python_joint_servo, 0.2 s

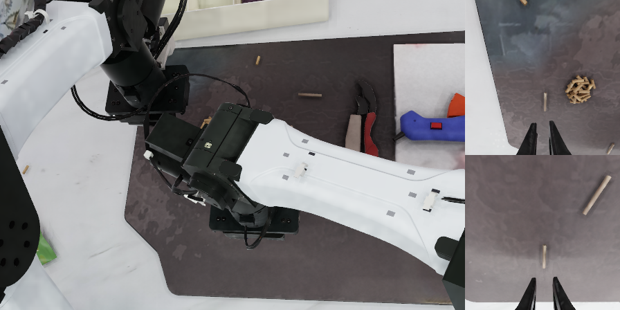R joints 64 135 117 -72 0 65, 202 109 43, 1 0 -100, -1 -100 0, 19. L joints -8 108 80 -62 0 -9, 344 253 68, 1 -1 -100, 0 -100 1, 13. Camera 10 11 719, 39 20 -90, 7 -98 -18
right.servo_j([1.116, 2.361, 2.046, -1.250, 0.008, 1.131])
right.gripper.move(0.019)
left.servo_j([-0.148, 1.883, 1.403, -1.088, 0.008, -0.157])
left.gripper.move(0.013)

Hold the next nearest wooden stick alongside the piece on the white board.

right.servo_j([1.115, 2.363, 2.030, -1.229, 0.004, 1.129])
right.gripper.move(0.020)
left.servo_j([-0.148, 1.883, 1.403, -1.089, 0.008, -0.157])
left.gripper.move(0.012)
